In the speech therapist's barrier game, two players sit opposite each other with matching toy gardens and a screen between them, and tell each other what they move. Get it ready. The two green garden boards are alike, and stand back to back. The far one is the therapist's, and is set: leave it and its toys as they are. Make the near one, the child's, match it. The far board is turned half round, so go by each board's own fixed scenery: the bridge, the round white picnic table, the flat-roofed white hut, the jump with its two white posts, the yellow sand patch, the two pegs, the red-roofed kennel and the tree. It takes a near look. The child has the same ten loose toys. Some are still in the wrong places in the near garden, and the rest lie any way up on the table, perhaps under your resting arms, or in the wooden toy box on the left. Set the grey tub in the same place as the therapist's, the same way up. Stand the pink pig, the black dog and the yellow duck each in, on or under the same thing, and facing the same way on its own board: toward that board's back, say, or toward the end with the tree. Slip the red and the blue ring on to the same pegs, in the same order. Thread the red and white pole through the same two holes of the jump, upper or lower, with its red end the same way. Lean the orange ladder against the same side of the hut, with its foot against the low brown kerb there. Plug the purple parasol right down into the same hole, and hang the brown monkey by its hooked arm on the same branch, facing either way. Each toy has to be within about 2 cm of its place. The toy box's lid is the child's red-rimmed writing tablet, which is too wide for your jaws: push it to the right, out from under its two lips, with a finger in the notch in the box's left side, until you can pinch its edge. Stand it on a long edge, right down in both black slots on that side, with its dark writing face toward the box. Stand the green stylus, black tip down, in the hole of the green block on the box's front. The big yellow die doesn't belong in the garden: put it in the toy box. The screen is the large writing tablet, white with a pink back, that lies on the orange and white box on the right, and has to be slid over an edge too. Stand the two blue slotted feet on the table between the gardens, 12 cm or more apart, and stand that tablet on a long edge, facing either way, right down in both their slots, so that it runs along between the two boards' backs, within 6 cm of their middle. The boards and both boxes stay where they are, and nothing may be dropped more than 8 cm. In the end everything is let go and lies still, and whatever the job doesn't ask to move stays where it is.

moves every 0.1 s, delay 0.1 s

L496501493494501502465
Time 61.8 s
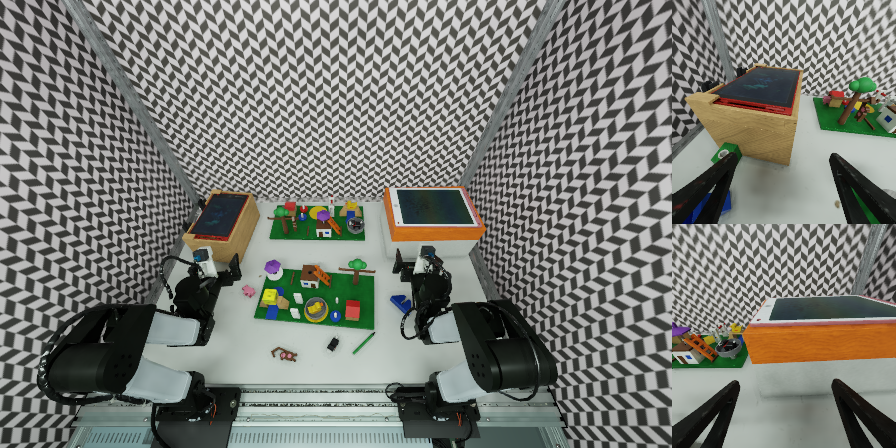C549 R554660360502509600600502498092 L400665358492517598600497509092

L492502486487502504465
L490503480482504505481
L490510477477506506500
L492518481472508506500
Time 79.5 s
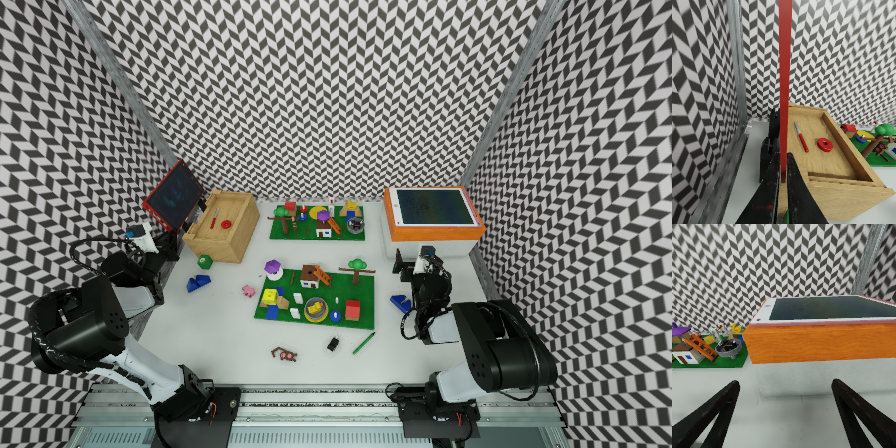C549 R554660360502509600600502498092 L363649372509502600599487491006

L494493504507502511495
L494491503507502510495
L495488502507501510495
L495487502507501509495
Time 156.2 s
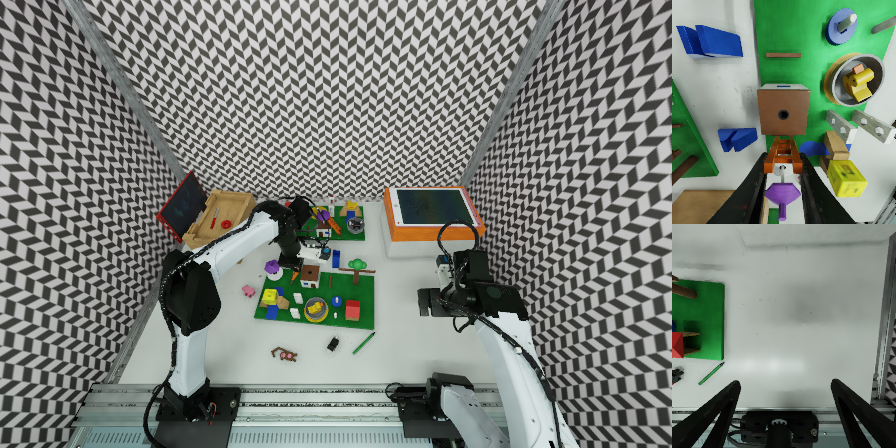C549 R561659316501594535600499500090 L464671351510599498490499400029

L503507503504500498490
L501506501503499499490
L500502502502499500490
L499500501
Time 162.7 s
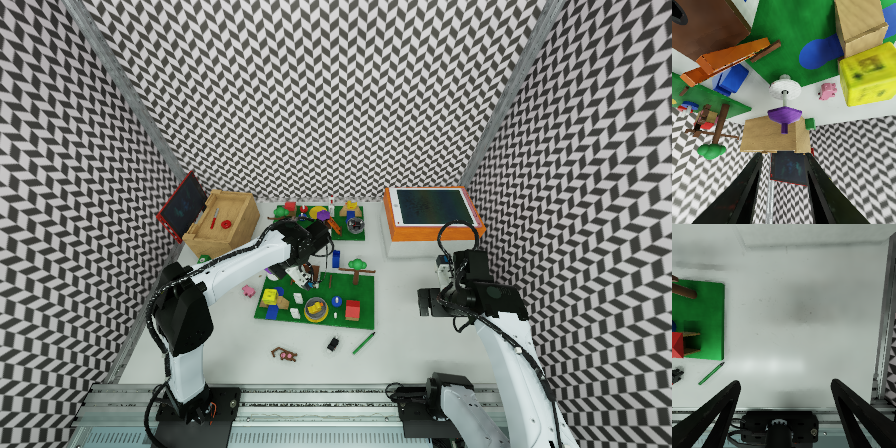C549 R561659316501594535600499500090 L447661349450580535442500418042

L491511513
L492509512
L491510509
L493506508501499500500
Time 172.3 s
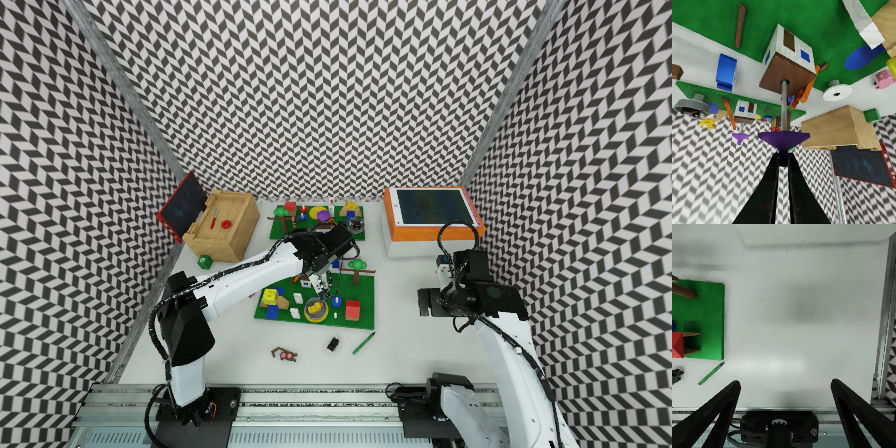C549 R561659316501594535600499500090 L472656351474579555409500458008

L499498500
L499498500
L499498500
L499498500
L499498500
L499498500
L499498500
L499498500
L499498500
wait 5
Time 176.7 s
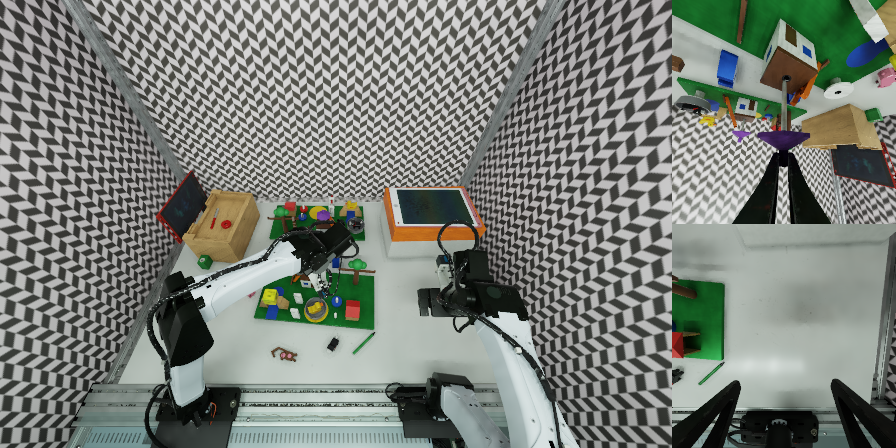C549 R561659316501594535600499500090 L472655352475579556409501458008

L500514500497500503492
L500517500497500504492
L500520500497500505492
L500522500497500505492
L500523500497500506492
L502523500499500505492
L503522500502500505492
L503523499504500504492
L502522498505499503492
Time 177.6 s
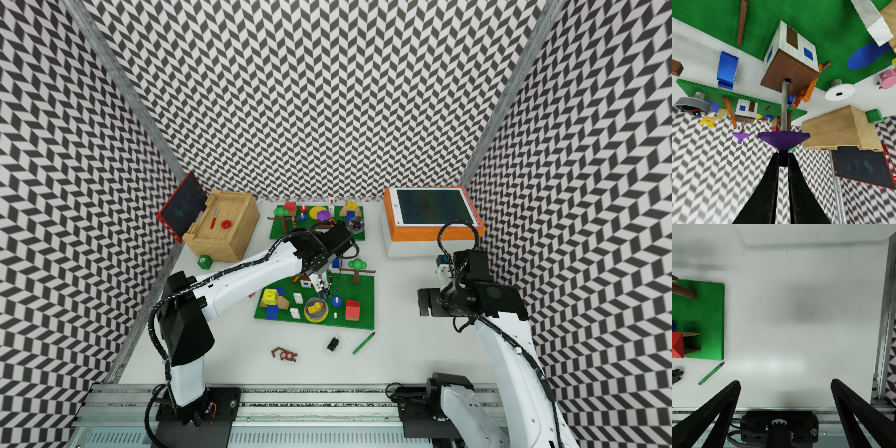C549 R561659316501594535600499500090 L472656352475579556409501458008

L499524498502499503492
L500500500500500500492
L500500500500500500492
hold
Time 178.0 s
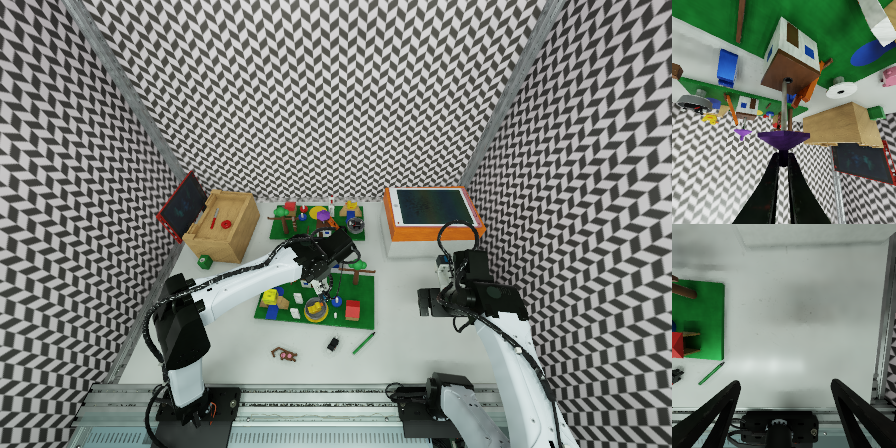C549 R561659316501594535600499500090 L473656351475576560409502459008

L499503500
L499503500
L497503499
L495503497
L495503497
L496503498
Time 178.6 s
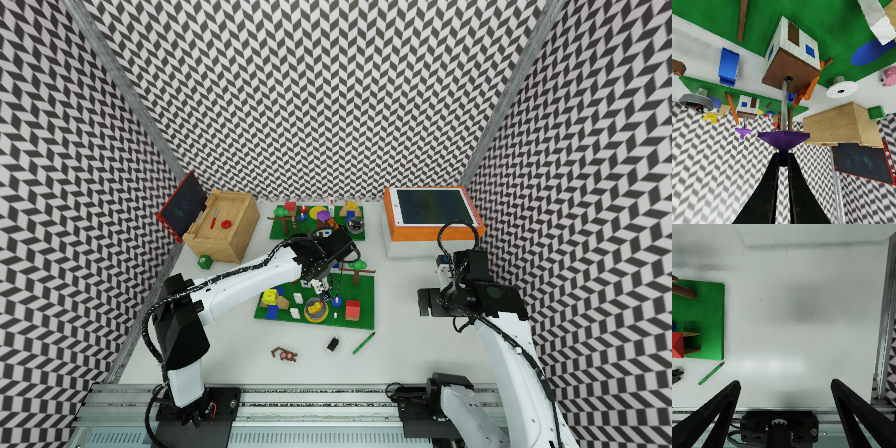C549 R561659316501594535600499500090 L472656351475576560409502459008

L498503499
L498505499
L498504499
L498504500
L498504500
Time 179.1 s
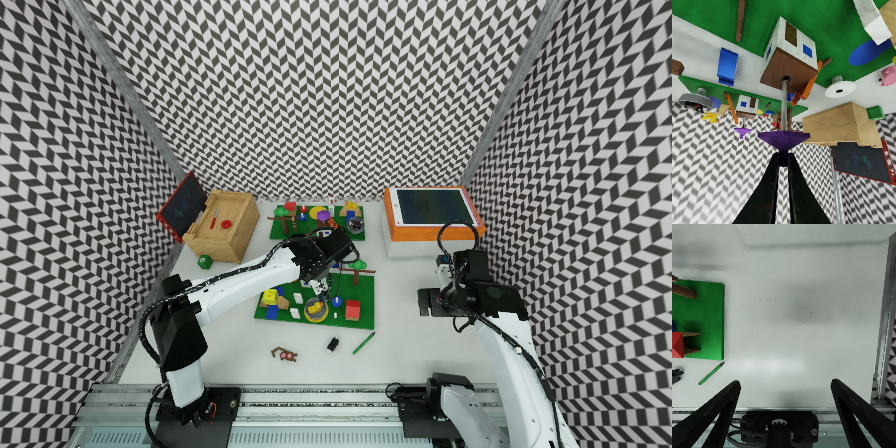C549 R561659316501594535600499500090 L472655351475576560409503459008

L499503500
L499502500
hold
hold
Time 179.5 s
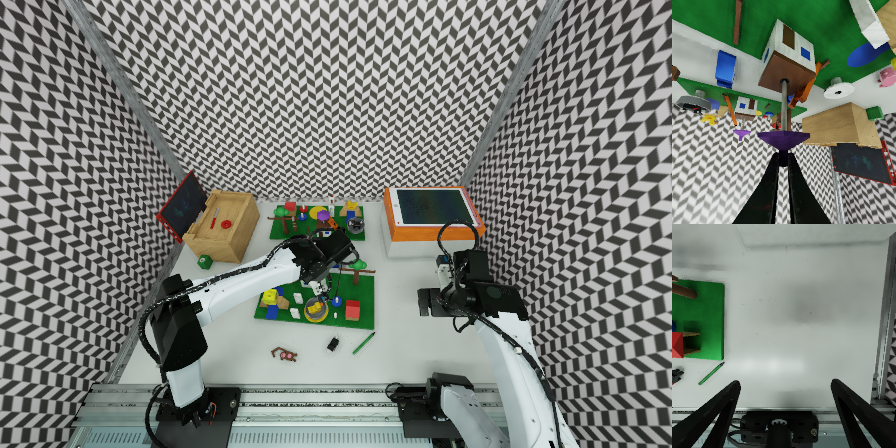C549 R561659316501594535600499500090 L472656350475576560409502459008

hold
L499498501
L499496501501500499492
L499496501
L499497501
L499498501
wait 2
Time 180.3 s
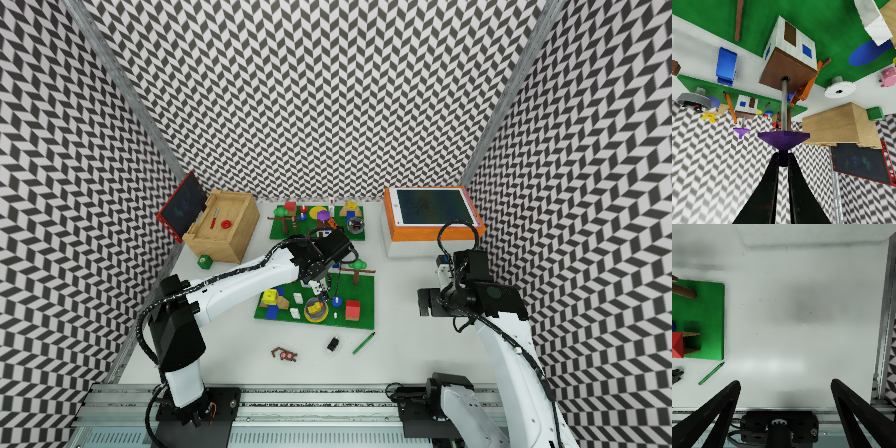C549 R561659316501594535600499500090 L471656351475576560409503459008

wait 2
L500502500499500501492
L500506500
L500509500498500503492
L501511500498500503492
L501513500498500503492
L501516500497500504492
L501519500497500504492
L501521500496500505492
L501522500496500505492
L501523501496499504492
L502524501497499504492
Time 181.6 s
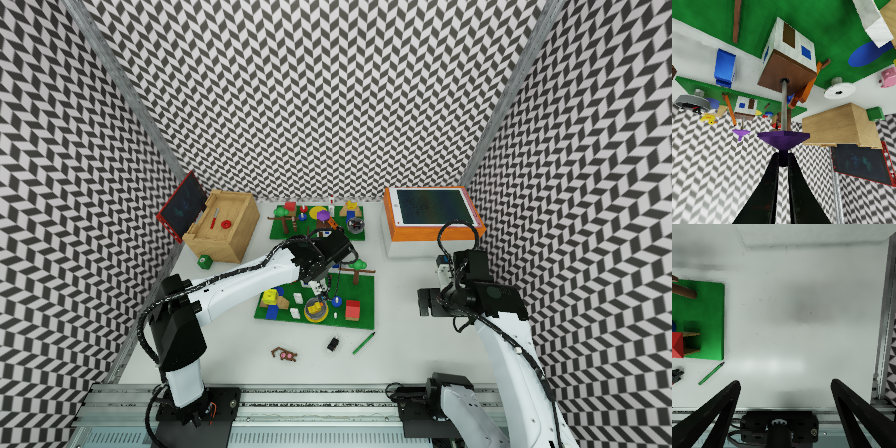C549 R561659316501594535600499500090 L471657351475576560409502459008

L502526501497499504492
L502529501496499504492
L502532501496498504492
L500500500500500500492
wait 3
L500499498
L500497497501500499492
L500497497
L500497497
L501498498
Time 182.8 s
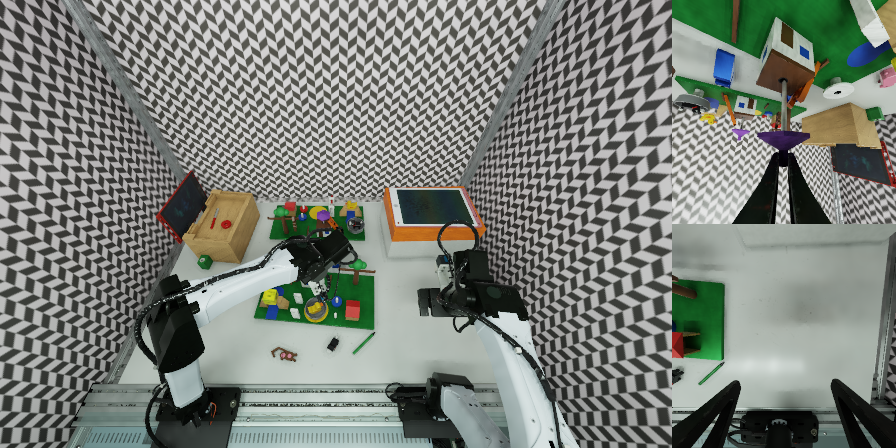C549 R561659316501594535600499500090 L471656350475576560409503459008

L502499498
L502500499
L502500499
L502499499
L502499499
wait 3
L500498500
L501498500
L500498500
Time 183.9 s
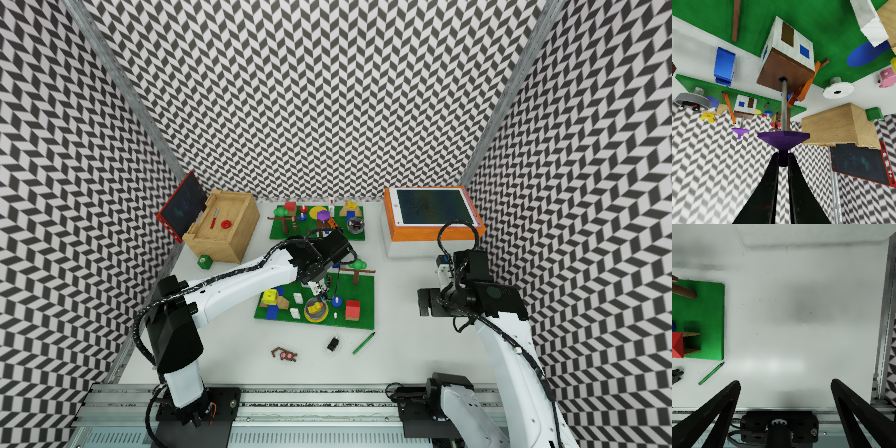C549 R561659316501594535600499500090 L471656350475576560409503458008

L501498500
L501498500
L501498500
hold
hold
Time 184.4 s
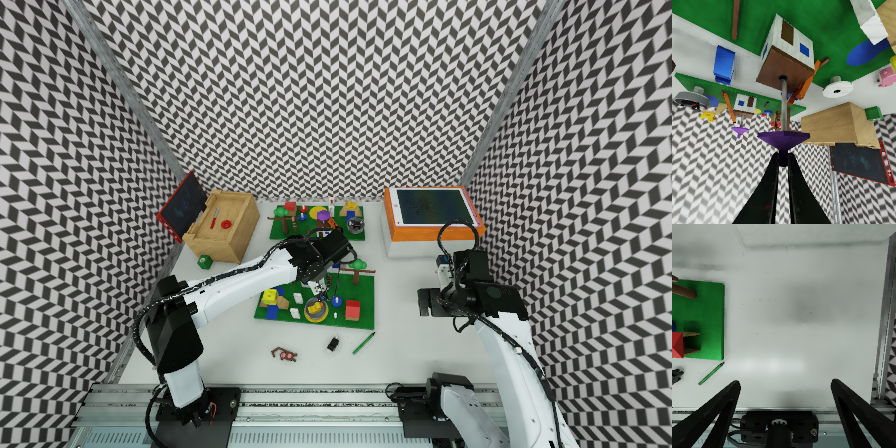C549 R561659316501594535600499500090 L471655350475576560409503458008

hold
L502501499
L503501499
L502501499
L501502500
L500503500
L500503500
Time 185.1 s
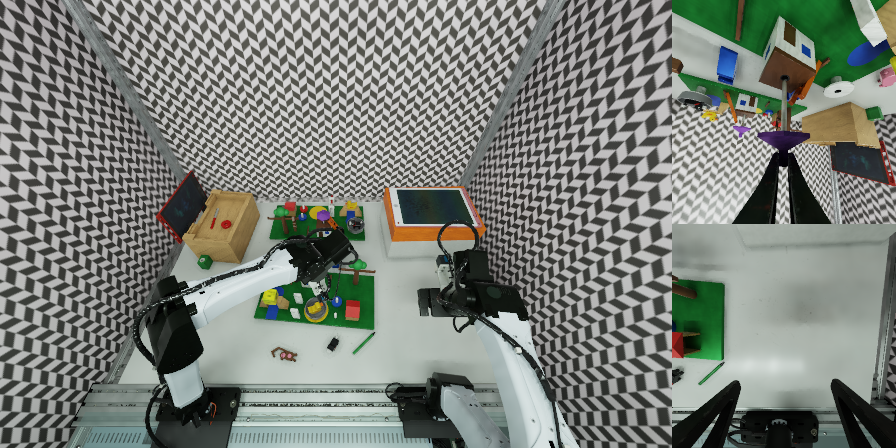C549 R561659316501594535600499500090 L471655350475576561409504458008

L500503500
L500503500
L500503500
L500503500
L500503500
L500503500
L500503500
L500503500
L500503500
L500503500
L500502500
L500502500
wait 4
L500503500
L500506501499500501492
L500509501
L501512501498500502492
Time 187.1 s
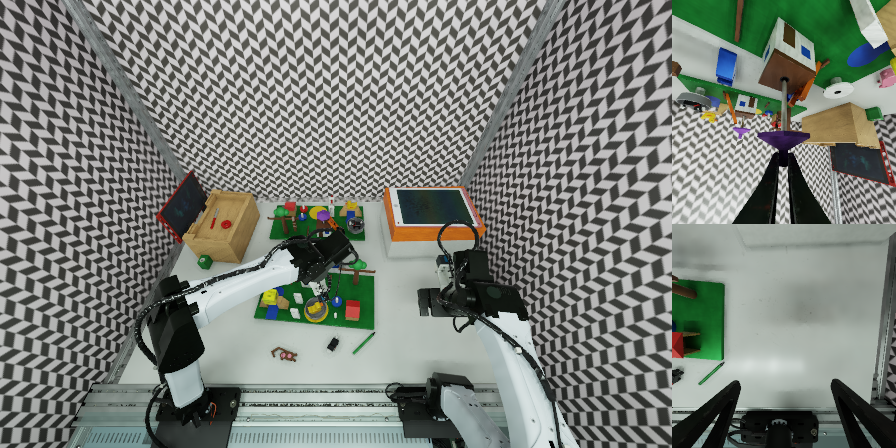C549 R561659316501594535600499500090 L471656350475576560409503458008

L501511501
L500511501
L500510501
L499511501499500500492
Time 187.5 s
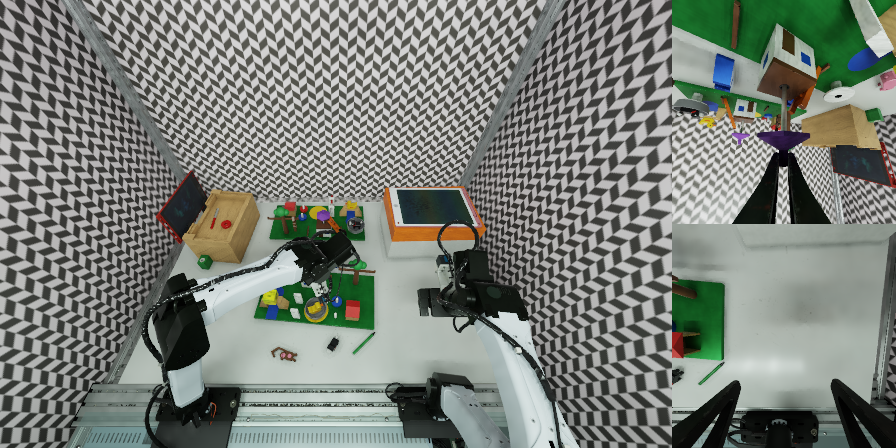C549 R561659316501594535600499500090 L472659350474576560409501458008

L499512501
L499513500498500501492
L499513500
L498513500
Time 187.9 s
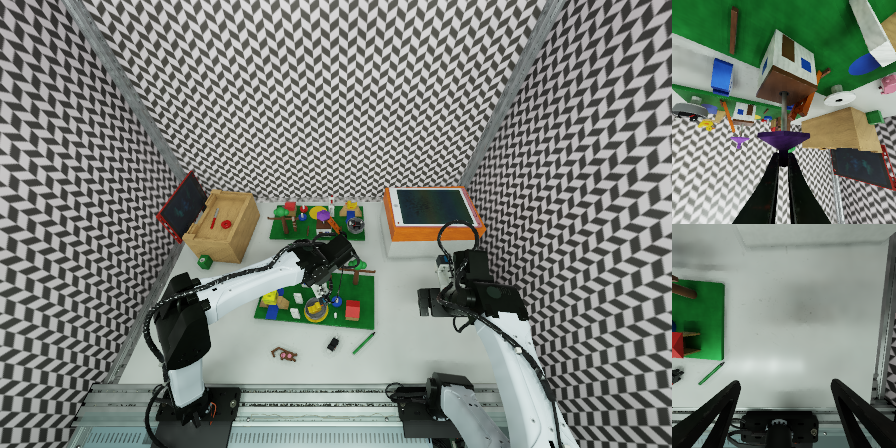C549 R561659316501594535600499500090 L472661350473576559409501458008

L498512500
L499507500
L501503500
L501502500
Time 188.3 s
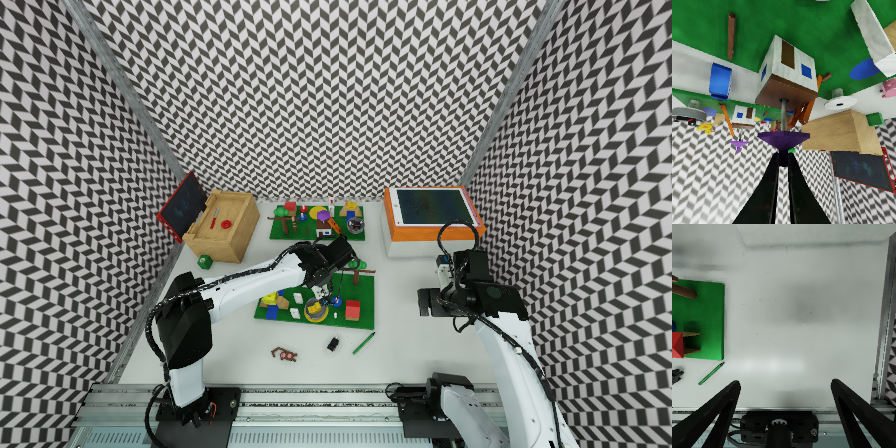C549 R561659316501594535600499500090 L472663350473576559409500458008

L500502500
L500502501
L500502501
L500502500
L500502500
L501502500
L501502500
L501502500
L501502499
L501502499
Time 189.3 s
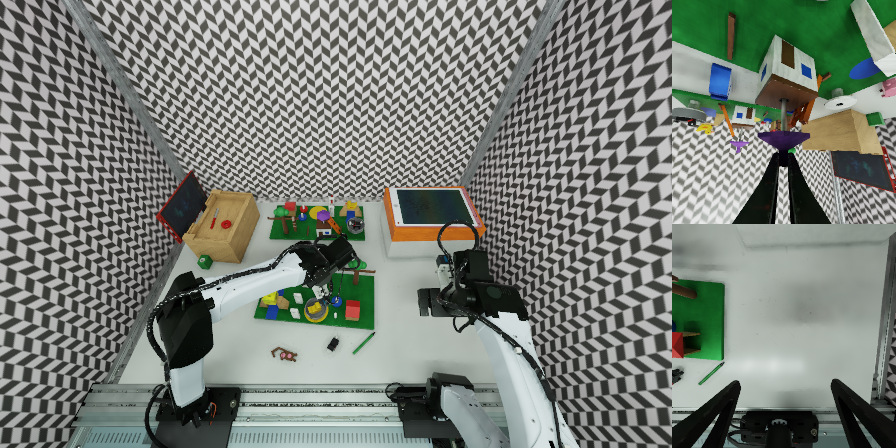C549 R561659316501594535600499500090 L472663350473576559409500458008

L501502499
L501502499
L501502499
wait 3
L500501500499500500540
L500502500499500500540
L500501500500500500533
L499496501501499500506
L498494501
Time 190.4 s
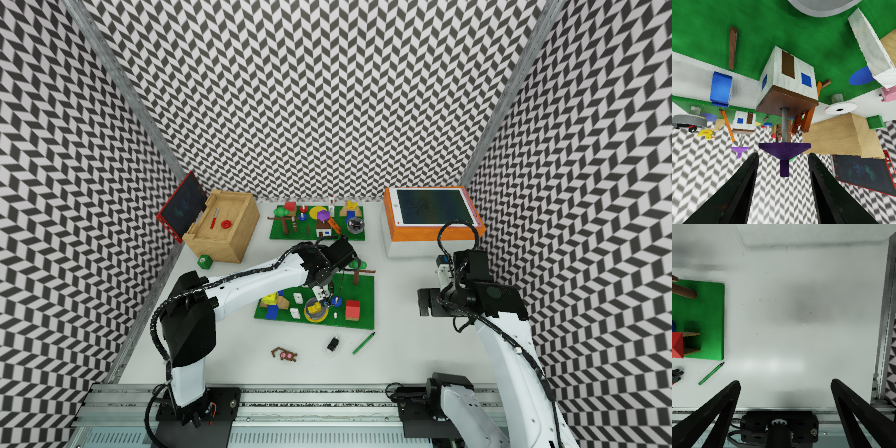C549 R561659316501594535600499500090 L473666350473578557409499459050

L498494501
L499494502
L499494502
L500477490
L500461477501499501500
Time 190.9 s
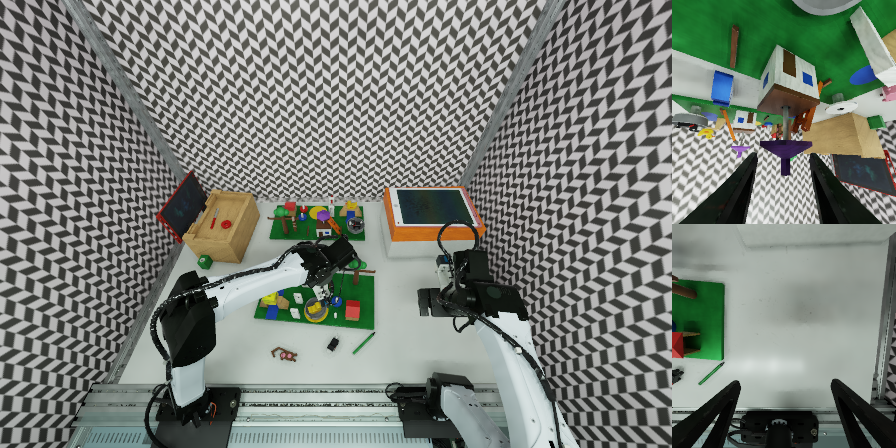C549 R561659316501594535600499500090 L473665350473578557409499458051

L504454470500497497500
L507453467499496493500
L495466473497491488500
L483481479494486485500
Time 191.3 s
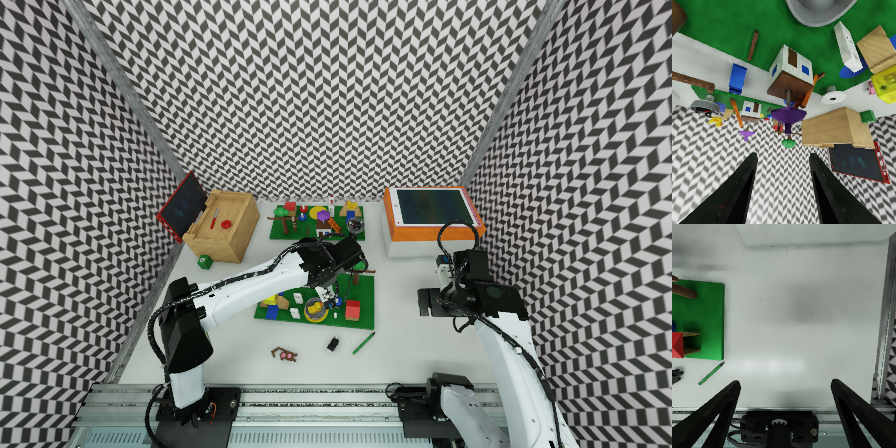C549 R561659316501594535600499500090 L476655345475578558409502458051

L476495486491483482500
L474503492490481480500
L475509497488481479500
L480511498488482478500
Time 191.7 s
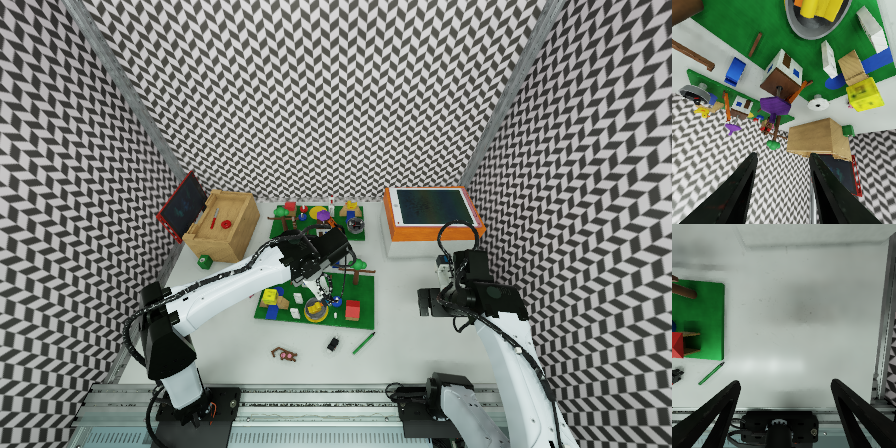C549 R561659316501594535600499500090 L470650341480585549419514443051

L484509499487484477500
L486507499487485476500
L486501501487486476500
L486496502487486476500
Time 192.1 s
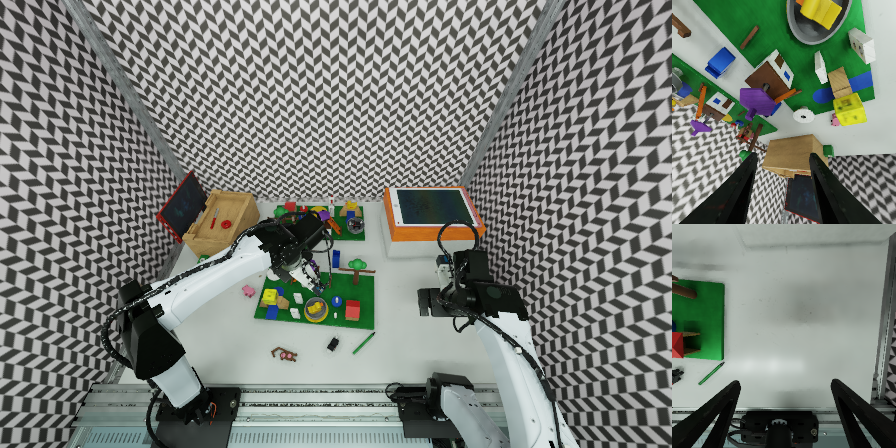C549 R561659316501594535600499500090 L461653343488593535434519427051

L487496505487487477500
L487498507486487477500
L486495509486487476500
L485492512487487476500
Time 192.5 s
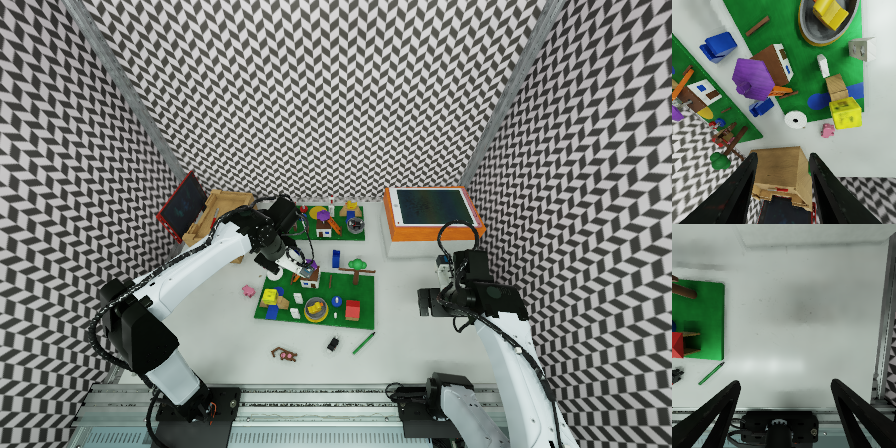C549 R561659316501594535600499500090 L453654346501597523452521415051

L484491515489486476500
L484493516489486477500
L483495518489485477500
L481495521490485478500
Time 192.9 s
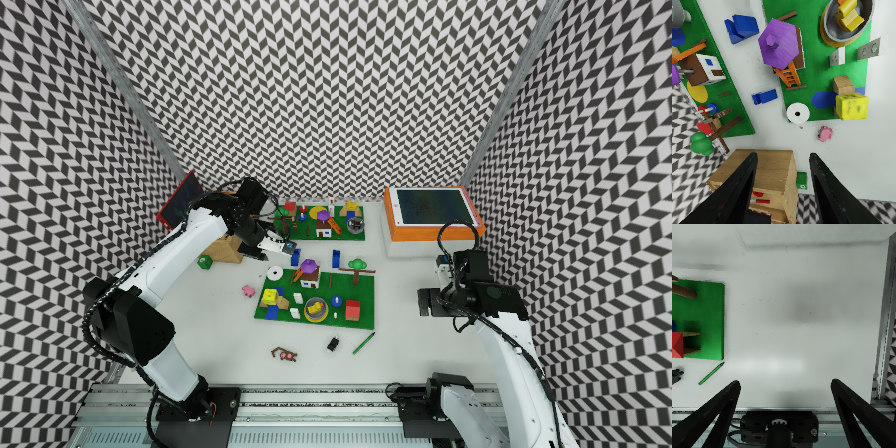C549 R561659316501594535600499500090 L444650353517597518472522406051

L490496513493490483500
L489496514494489484500
L487495516494488484500
L488495516495489485500
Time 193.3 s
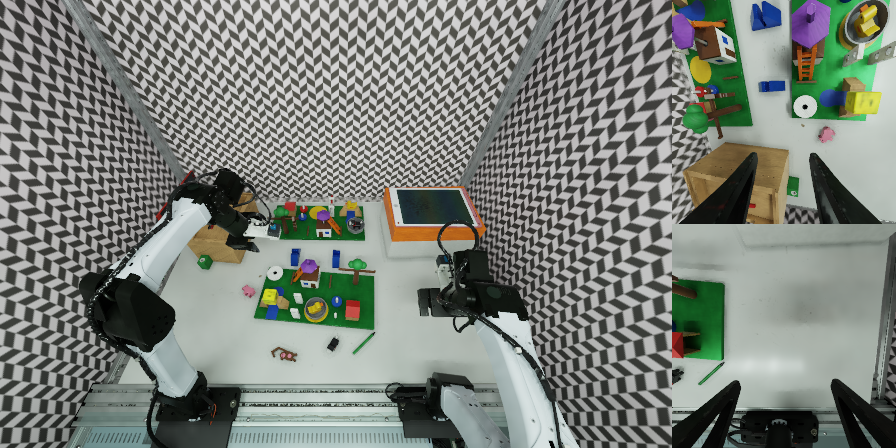C549 R561659316501594535600499500090 L436648360528595516489520403051

L480497519495486486500
L479498519495485486500
L483497518496486487500
L480499520496485488500
